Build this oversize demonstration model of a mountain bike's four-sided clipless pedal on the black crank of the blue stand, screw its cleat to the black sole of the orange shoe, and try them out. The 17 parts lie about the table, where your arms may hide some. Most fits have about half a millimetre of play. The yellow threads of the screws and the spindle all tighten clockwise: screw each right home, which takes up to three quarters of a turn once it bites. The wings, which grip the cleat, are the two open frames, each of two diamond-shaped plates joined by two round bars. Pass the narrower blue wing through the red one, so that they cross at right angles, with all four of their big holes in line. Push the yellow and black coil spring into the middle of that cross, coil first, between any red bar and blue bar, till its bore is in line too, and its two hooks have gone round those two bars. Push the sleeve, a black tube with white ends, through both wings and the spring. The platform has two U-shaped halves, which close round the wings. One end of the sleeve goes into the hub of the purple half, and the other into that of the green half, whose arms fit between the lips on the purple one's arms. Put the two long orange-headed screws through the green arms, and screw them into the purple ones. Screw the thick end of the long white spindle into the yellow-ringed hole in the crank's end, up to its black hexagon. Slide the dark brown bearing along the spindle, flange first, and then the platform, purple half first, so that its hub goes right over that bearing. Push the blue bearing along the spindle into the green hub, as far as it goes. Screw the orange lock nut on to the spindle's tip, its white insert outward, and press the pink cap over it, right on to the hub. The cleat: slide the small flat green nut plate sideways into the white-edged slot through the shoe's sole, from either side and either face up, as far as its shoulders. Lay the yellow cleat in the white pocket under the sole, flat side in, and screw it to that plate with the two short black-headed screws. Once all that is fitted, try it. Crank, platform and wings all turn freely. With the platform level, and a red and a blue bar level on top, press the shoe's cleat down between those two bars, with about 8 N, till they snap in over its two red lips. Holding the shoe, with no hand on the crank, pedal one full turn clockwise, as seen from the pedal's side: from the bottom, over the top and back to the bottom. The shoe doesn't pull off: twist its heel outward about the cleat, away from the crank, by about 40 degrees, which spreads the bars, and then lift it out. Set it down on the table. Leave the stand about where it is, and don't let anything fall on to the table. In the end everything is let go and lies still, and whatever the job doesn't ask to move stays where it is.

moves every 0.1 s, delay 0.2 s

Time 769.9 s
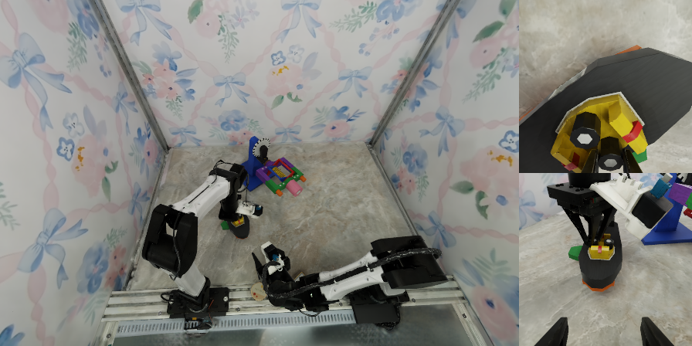C552 R501682312450525583586499552056 L474691345499600499487499401018

hold
hold
hold
hold
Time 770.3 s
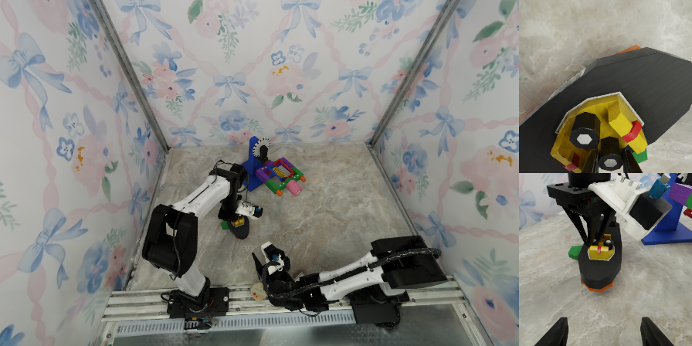C552 R501682312450525583586499552056 L474691345499600499483499401018

L499500500500500500514
L499500500500500500507
hold
L501500504
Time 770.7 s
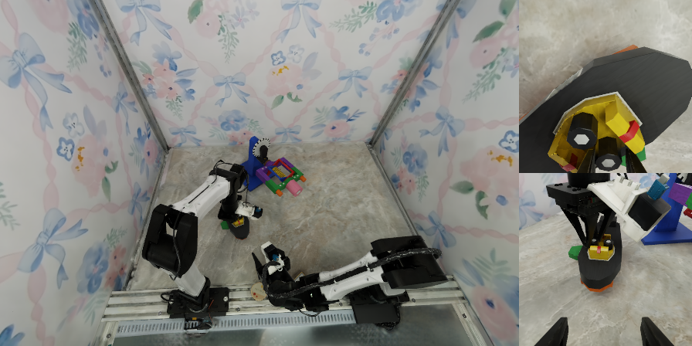C552 R501682312450525583586499552056 L473691344499600498482498402025

L501500503
L501500503
L501500503
L501493503
L501486503
L498476504502495499500
L495470505503492499500
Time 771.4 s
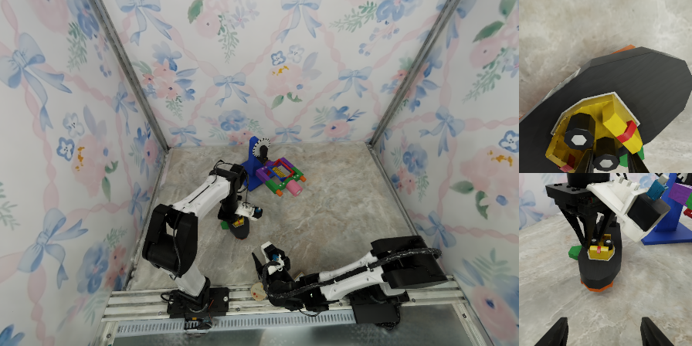C552 R501682312450525583586499552056 L474690344499600498481498402025

L487470505504484498500
L479471503504478497500
L475473502505474496500
L475474502506473495500
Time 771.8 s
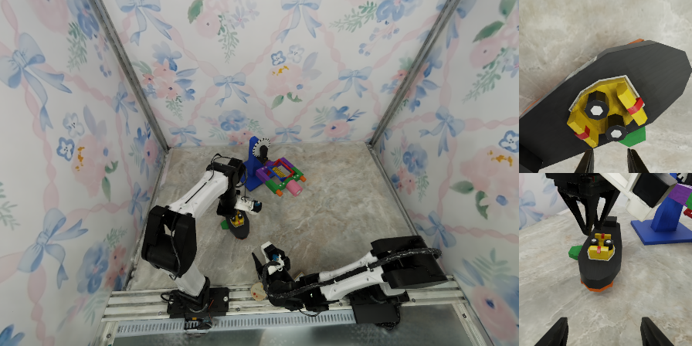C552 R501682312450525583586499552056 L472685346499600500489500401025

L477476503507472495500
L478478503507472495500
L478479502508472495500
L478480502508472495500
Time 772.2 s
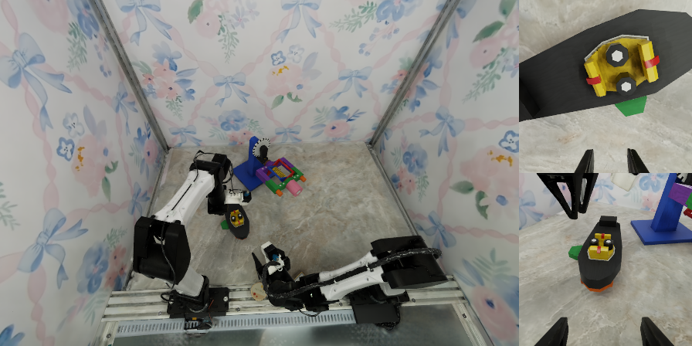C552 R501682312450525583586499552056 L463679347501600505515505401025

R487500507497499498537 L480482500507475495500
R473500513495499495537 L483486499506477495500
R461500518493499493520 L485488499505480495500
R469504515493499493500 L490491498504485496500
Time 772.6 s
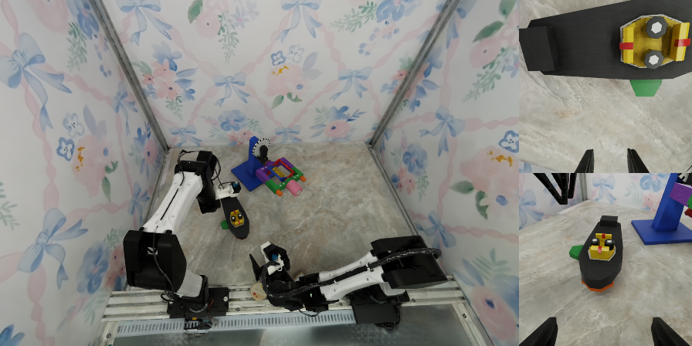C552 R500681312450525583586499552082 L456674348502599512540510409025

R474511516492498490500 L490491498504485496500
R474515518490498488500 L489490498505484496500
R467513524488498488500 L486489498506482496500
R477512518490499490500 L489490498505486497500
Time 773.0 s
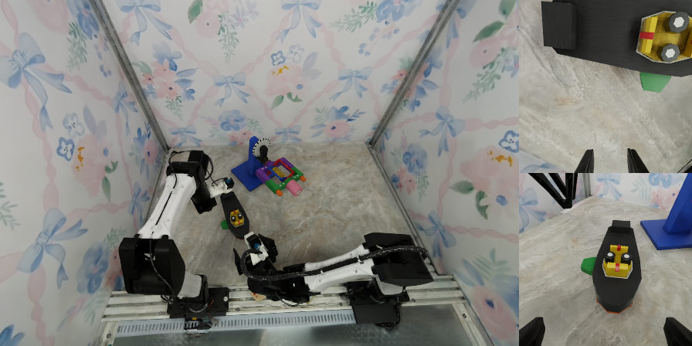C552 R488679318451532581586499552092 L453673348503599515553511416025

R482514519488499489500 L490490497505486497500
R483517523486499488500 L488490497505484497500
R478515528485499488500 L485489496506482496500
R483515536482501488500 L483487496507479496500
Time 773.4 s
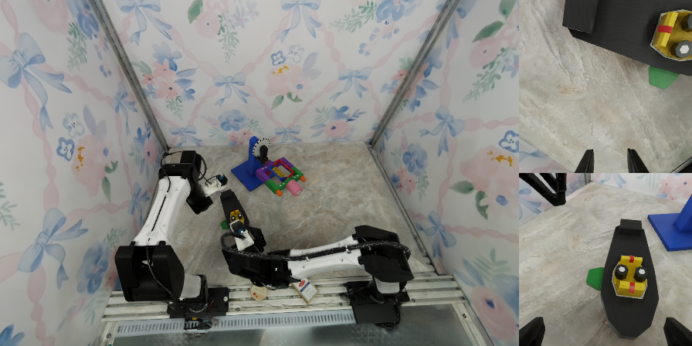C552 R479679325455542578586498551092 L449671347502598518565512425025

R489517537479501486500 L482487496507478495500
R495519526481500487500 L486489497506481496500
R505521525479501487500 L484489496507480496500
R511523526476502486500 L483488495508478495500
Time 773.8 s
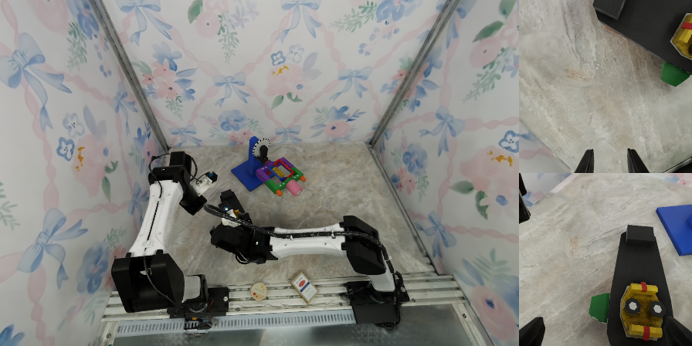C552 R470678338460556572587499549092 L443668345501597523578513439025

R516520529473504487500 L479485494509474495500
R524519530472505488500 L479483495510473495500
R527521515478504489500 L479484494510473494500
R521523499484501490500 L479485493510473494500
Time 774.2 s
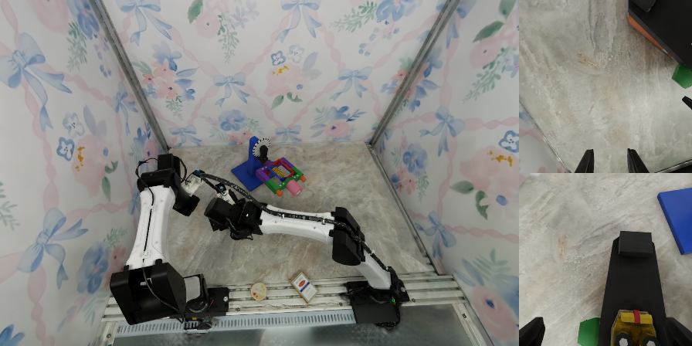C552 R470678350467571562589502546092 L438665343499596527590513458025

R512523488489499491500 L479485492511472494500
R503518485493498494500 L481485493511473495500
R500512490495499497500 L481485492512473495500
R500509493496499498500 L481485493512473495500
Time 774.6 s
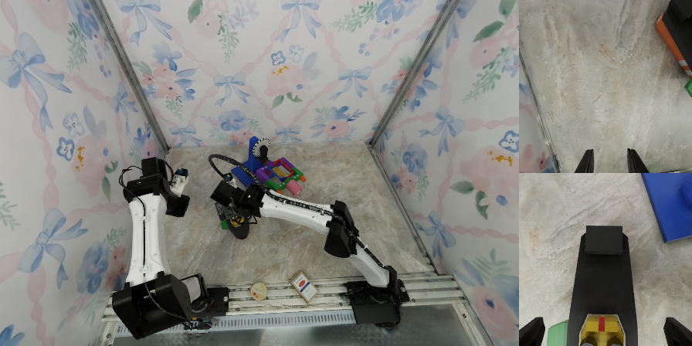C552 R476680354475581553591501542092 L431662340495594533598511484025

R500507496 L486488496510480496500
R499506498 L487488497510482497500
R499502499 L488489498509483497500
L487489497509483498500
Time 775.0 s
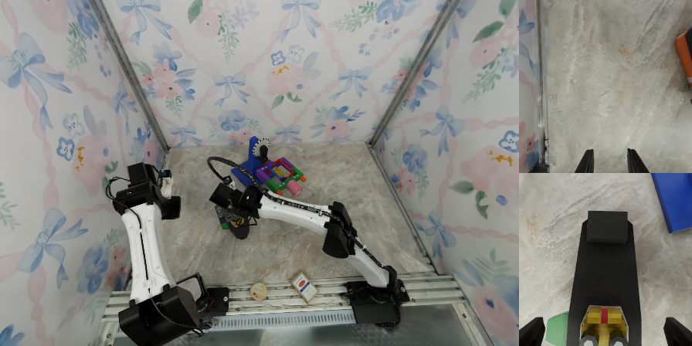C552 R476683352476583550590500543092 L426659336490592538599507508025

R499498500 L491489499508487499500
L492490499508489499500
L492491499508489499500
L490491498508488499500
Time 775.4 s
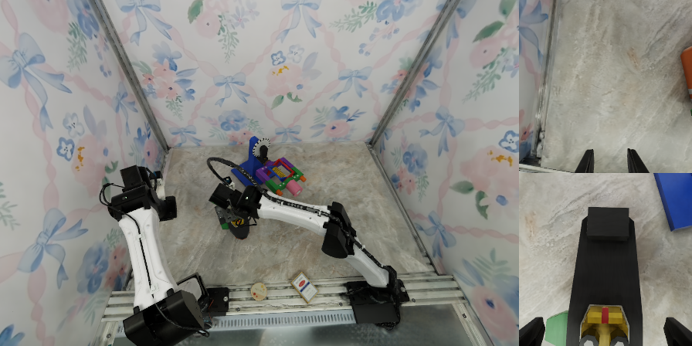C552 R476683352477584549590500543092 L424657334487591540598504522025

L490490498508488500500
L490490498508489500500
L492491500508491500500
L494492501507494501500
